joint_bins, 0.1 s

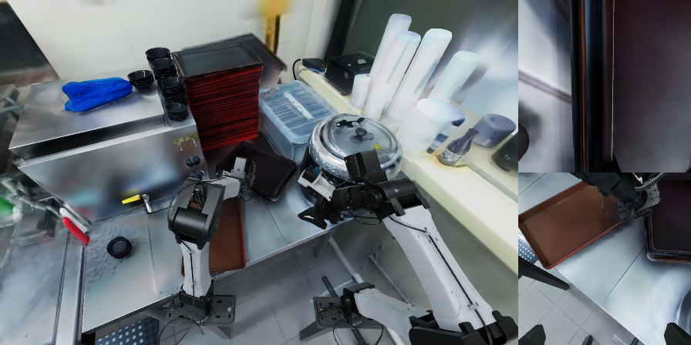R joints 16 63 75 -69 -30 -37, 219 -80 293, 32 62 -72, 89 -46 -1, 86. L joints -15 111 65 -5 -2 -79, 468 110 56, 62 -14 -77, 68 -39 62, 2. Camera -122 64 829, 65 -1 -76, 1 -100 2

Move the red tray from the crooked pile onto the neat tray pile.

128 128 128 128 128 128 235 128 128 127 127 128 128 0
